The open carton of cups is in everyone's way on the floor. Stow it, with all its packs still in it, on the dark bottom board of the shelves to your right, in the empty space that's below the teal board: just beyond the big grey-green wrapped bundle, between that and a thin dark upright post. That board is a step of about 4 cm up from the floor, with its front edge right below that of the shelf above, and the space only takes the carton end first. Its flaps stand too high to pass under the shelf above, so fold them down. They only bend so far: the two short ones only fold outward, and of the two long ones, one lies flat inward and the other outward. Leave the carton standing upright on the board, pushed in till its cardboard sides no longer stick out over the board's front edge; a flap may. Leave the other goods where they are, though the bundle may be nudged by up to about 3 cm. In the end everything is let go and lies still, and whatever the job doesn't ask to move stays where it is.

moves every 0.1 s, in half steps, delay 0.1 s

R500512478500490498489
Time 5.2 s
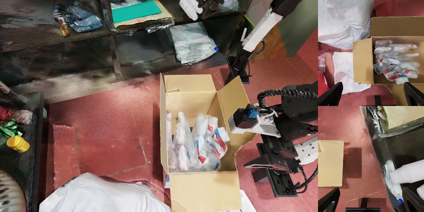C554 R552603457454589499495499600094 L555601298450587501500499600094

R501526456502480498489
R502548418502462496472
R502556392504448498477
R500556384504442504469
R498556386504440506480
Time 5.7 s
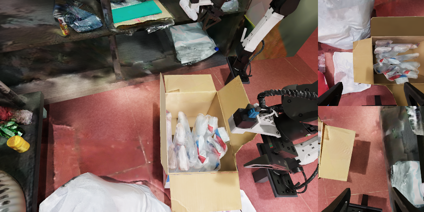C554 R553613443462592490475500597057 L555601298450587501500499600094

R492566398502440506474
R486576404500438506484
R482594412500436506479
R478608414498434504487
R476612420498436502486
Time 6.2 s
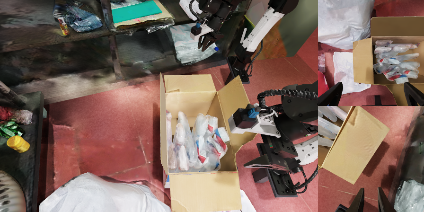C554 R554631424472594479439499579017 L555601298450587501500499600094

R475606424496440504493
R477580436494450506491
R481560446494458508495
R483530464494472508500
R490514476494482506500
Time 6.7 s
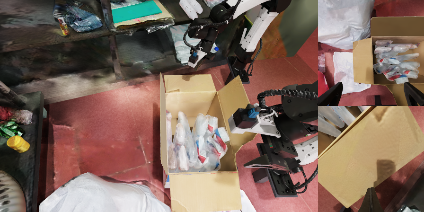C554 R552651414482595473418500557000 L555601298450587501500499600094

R496504484494488502500
R502504488496492500500
R504506490496494498500
R506506490496496498500
R506506492
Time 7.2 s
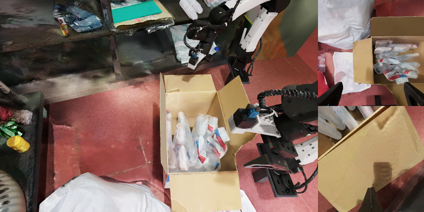C554 R550651412480593471415499553000 L555601298450587501500499600094

R506506494
R502502496
R502502498
hold
hold
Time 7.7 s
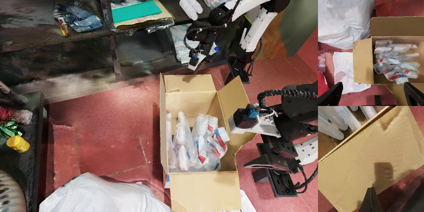C554 R551652411482593469414500552000 L555601298450587501500499600094

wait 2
R500514502 L494502504500506502500
R500530502 L486504508500514504500
R500558504496500502500 L474508513500526508500
R494576502494500506500 L460508521500538512500
R490584492490500508500 L451508529500546514495
R480578480488500512500 L445508533500550516495
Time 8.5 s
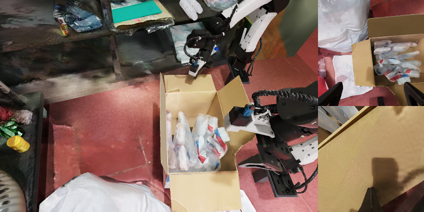C554 R554663412484594468414503551000 L553603299449586504510501600093

R475566465488502514500 L445506535502552516495
R475556458488502516500 L447504535502554518500
R475538456488504514500 L447504537502556518500
R475524460488506512500 L449504537502556520500
R475508473490506510500 L449504537502554520495
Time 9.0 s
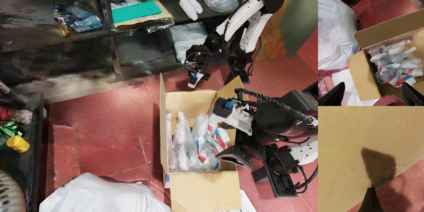C554 R554678407482591464413502549000 L544606303447583518536503593087

R480498484492506508500 L449504537504554520495
R486468500496504506500 L451506537504554518500
R492442510498504504500 L451504537504556518500
R502388516500498506514 L451500537504556520500
R506336518502494510506 L451490539504556524500
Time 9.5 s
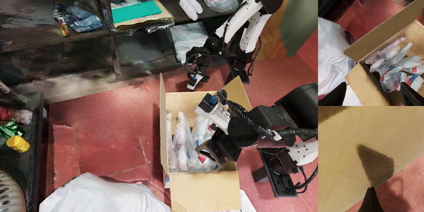C554 R553677405480590463413501549001 L536611307451581532561505579083

R516308502506486516509 L451486539503556526495
R538314493514480512505 L453486539503556526495
R570344479524474508521 L453492539505554526495
R591364468532468509516 L455498541506556524500
R601386454534472511522 L457504543506556522500
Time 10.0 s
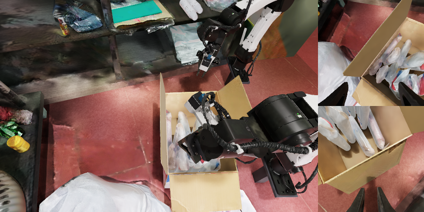C554 R556642398473587460407488536023 L527614310455577545580512559077

R599396444532476515515 L459504545506556522500
R597416430530482517519 L463510549508556520500
R590434422528490519512 L467514549508556518500
R576468411526496517513 L471516549510556516495
R564492405526502517508 L475520550510556512495
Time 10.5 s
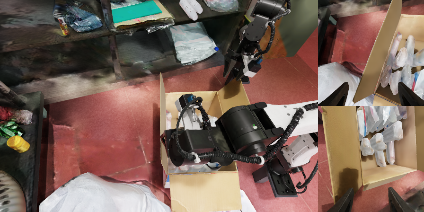C554 R579625376476590463403476505054 L517620314461574555591522534075

R548502407520506518508 L481520548510552510500
R538500409514508518500 L487518546510550508500
R521494430510510516500 L499512542512542504500
R509488448506510516500 L503506540512534502500
R492484480504512514500 L513498536514524498500
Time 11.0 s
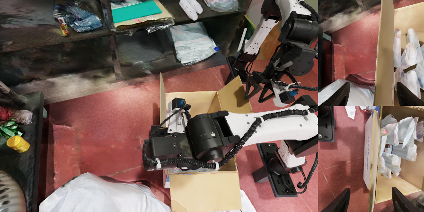C554 R594628353474592471405470493063 L509626317471573562595530509071

R484482502502514512500 L517492532514518496500
R480482512502514510500 L519490528514512494500
R480480512502512508500 L519490526514510494500
R482480510502510508500 L517492526514508492500
R482480510502510508500 L517492526514508492500
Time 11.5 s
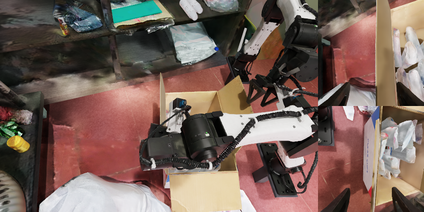C554 R594628351471592472405468494063 L509626318474572564595532502071

R486486508502508506500 L516494522512506492500
R490496508502506504500 L512496516510504494500
R494502506 L508498508506502494500
R496502502 L504498504
hold
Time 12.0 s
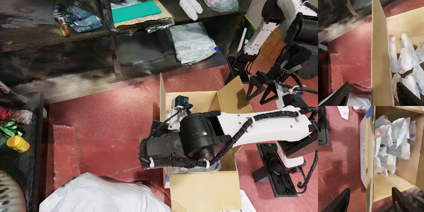C554 R592626352467591474406465497063 L511625321478569569596529501071

hold
hold
hold
hold
R496530494504500500500 L494520514498498498488
R488558488506502500500 L489538532496498496488
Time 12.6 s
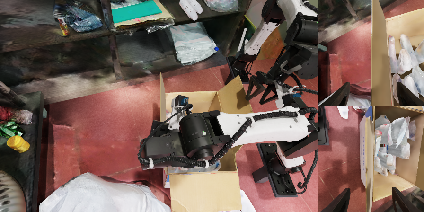C554 R592626352467591474406465497063 L511625322479569569596528501069

R482584482508502498486 L487558548494496494484
R476596476508502498486 L481562554492494496489
R465572473504502494483 L497544538490492502484
R458546475498502490490 L516522520490490508489
R456518479496500484486 L538500503490490512487
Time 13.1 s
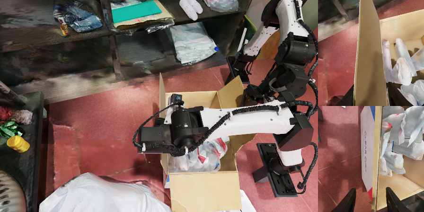C554 R589641351468593483406467497043 L512638333486570570598521499042

R460500479492496480491 L560504501490492504491
R474490477492494482487 L552510501490494502487
R486490486494492484491 L540514499492496502491
R496494492496492488472 L522514496492496502471
R500496494496494492476 L512512496492496502475
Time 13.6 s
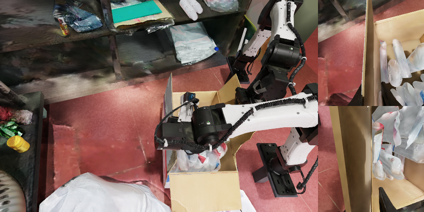C554 R582642349476595483403475499016 L521637334482570569597524502017

R498496496498496496492 L508514496492498500490
R496496496498494498500 L506518496
R496496496498494498500 L506518496
R496496496498494498500 L506516496
R496480496 L506500496
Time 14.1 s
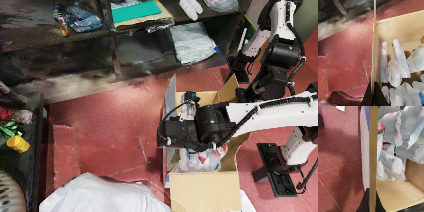C554 R582642348478596482403477499003 L522636334481571568597524503004

R496462496 L506482496
R498452496 L506472496
R500442498498494504497 L506462496
R502444498496494508497 L504462498
R502446498494494510497 L502464500
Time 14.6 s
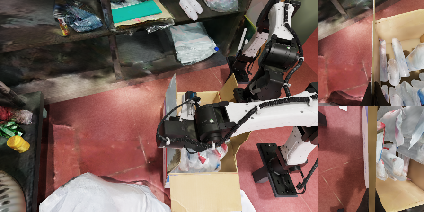C554 R582642348483597484402483500003 L522636334482572567597523501004

R500446498492494512497 L500464500
R496446496490494512497 L500464500
R496446496490494512497 L500464500
R496446496490494512497 L500464500
R494450496490496512497 L498466502500498506497
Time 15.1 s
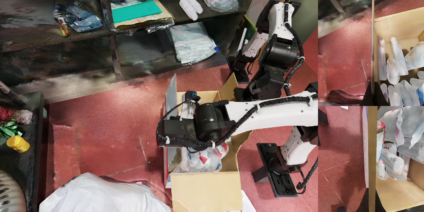C554 R582641348484598485401484498003 L523636333484573566598521501004

R492454496490498512497 L496468502502500508497
R490460494490498512497 L494470504502500510497
R488462494490500512497 L492472504502502512497
R488466494490500512497 L492476504502502512497
R488468492490500510497 L494478504502502512497
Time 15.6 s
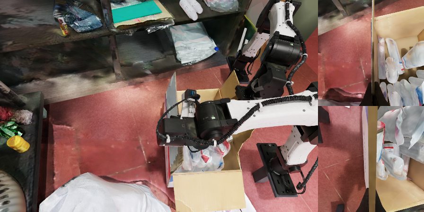C554 R583639349484598486402483497003 L523634333484574565598519503004

R490472492490500508497 L496482504502504510497
R490478490490502506497 L498484504502504510497
R492482488490502506497 L498482506502504510497
R492488488492502504497 L498482506504506510497
R494490488492502502497 L500482508504506510497
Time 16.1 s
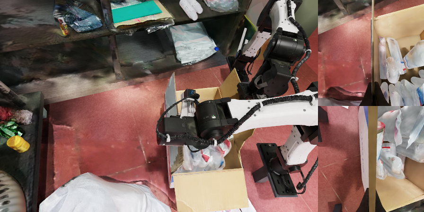C554 R583637350481597485402480495003 L523634333483575564598519504004

R494494486492502502497 L500484506504506510497
R496494488492502500497 L500486506504506508497
R496496488492502500497 L500490506504504506497
R498498488492502500497 L500494506504504504497
R498498488494502498497 L500496506504504504497
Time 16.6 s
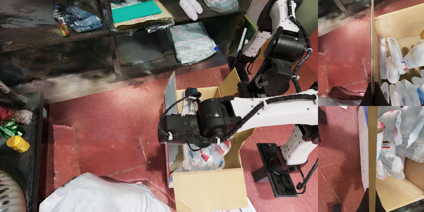C554 R582636350479597485402478496003 L523632333482574564598521503004

R498498488494502498497 L500496506504504502497
R500498488494500498497 L500498506
R500500490 L500498506
R500500492 L500498506
R500500492 L500498504
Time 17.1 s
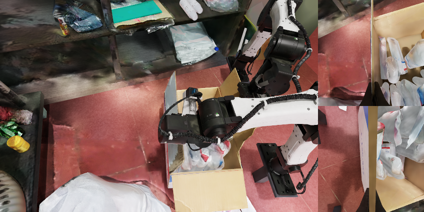C554 R582636349479596483402478497003 L523632333482574564597523502004

R500500494 L500498504
R502500496 L500498504
L500498504
L500498504506498498497
L502498504506498498497
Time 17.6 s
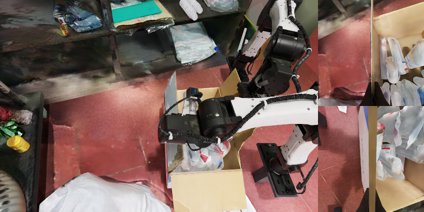C554 R582635348479596482402478498003 L522632333481574564597524501004

L500498504506498498497
L502498504506498498497
R502504498 L500498504
R502504498 L500498504
R502504498 L502498504
R496502512502496500497 L496498514506496498497
R489500526506494500497 L492496524508494498497
R481498550508492502497 L483494540512492498497
R475500568512490502497 L477494556516490500497
R468500593516488504497 L473492575518488500497
R462500609520486504497 L468490585522486502497
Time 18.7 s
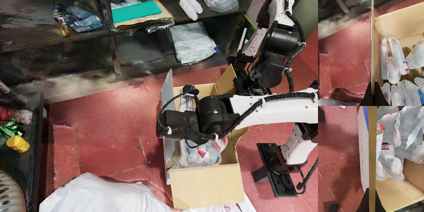C554 R578634354480596482403478493003 L520632336478573565597524506004

R458502623522484504497 L464484595522484504497
R453502629522482506497 L462478601524484506497
R449506635522482506497 L460476607522482508497
R447508639520482506497 L458476609520482508497
R445512643518484504497 L454476615516482510497
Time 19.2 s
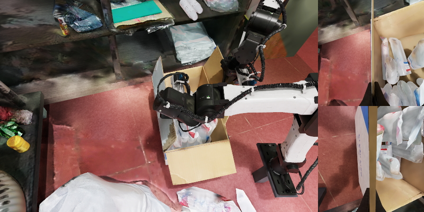C554 R570631377479597486404477482003 L514633353471567569596524517004

R443516647518484504497 L452478619516482508497
R443520643516486502497 L450486619512482508497
R441524637516488502497 L444492621512484506497
R444528625514492500497 L442498615510486506497
R446528613514494500497 L444500609508488506497
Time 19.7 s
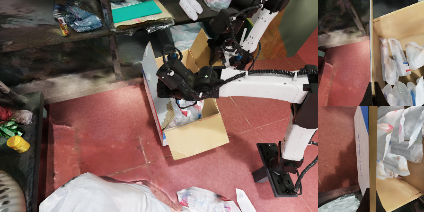C554 R561629404478596485408475469003 L508631373462564567593524529004

R452528595512496498497 L450496593506490508497
R456528581510498498497 L454494581504490508497
R463530563510498498497 L459494565502492510497
R469530551508500496497 L465494557502492510497
R475530534508504494497 L471496543500494510497
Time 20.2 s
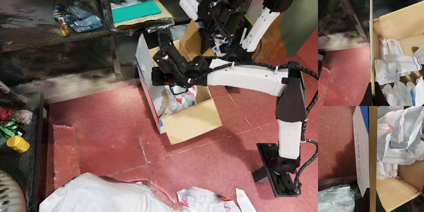C554 R555629420477596485411473463003 L503631386460562567591522534004

R480532520508504494497 L475498534500496512497
R484532512506506494497 L477500530500498512497
R484532510506508494497 L477500528498498512497
R486532508506508494497 L477500528498498512497
R486532508506508494497 L477498528498498512497
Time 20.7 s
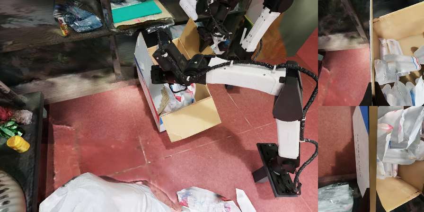C554 R554629423477596485411473462003 L502631388459562567591522535004

R486530506506508494497 L478498524498498512497
R486526504506506494497 L480494516500496512497
R486522500506504496497 L482492510500496510497
R488520498506502496497 L482492506502494508497
R492514498 L484490502502494506497
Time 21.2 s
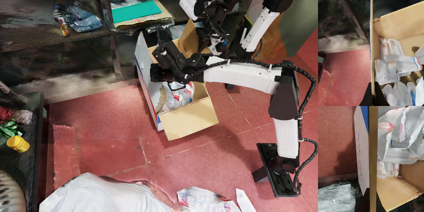C554 R553631424478597488410475465003 L501632391458562566591525533004

R496508498 L488490500504496504497
R500504498 L492492500
R504502496 L496492500
R506500496 L496492498
R506500496 L498492498
